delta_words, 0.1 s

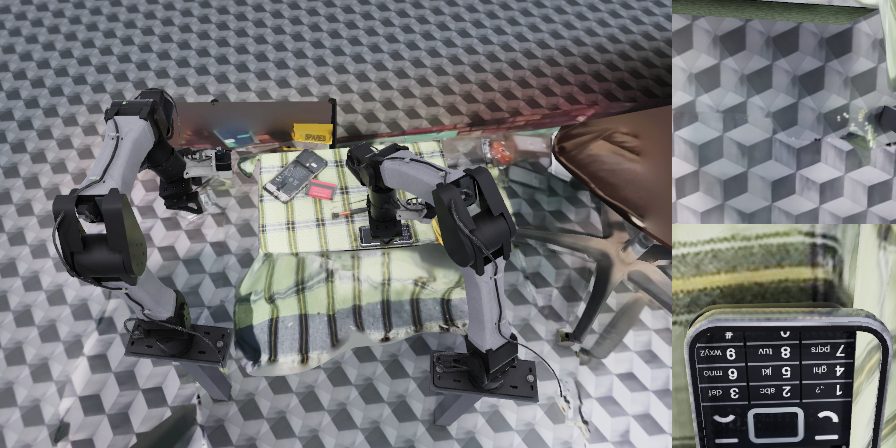R 112 984 571, 11 99 -1, 7 -2 -100, 52. L -289 855 585, 27 96 3, 15 -1 -99, 70. Camera 1015, 0 86 52, 100 0 0

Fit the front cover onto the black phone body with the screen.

R left 1 down 2 away 4 tipaway 1 ccw 1 tipleft 1 close 4 L right 0 tipaway 0 open 1
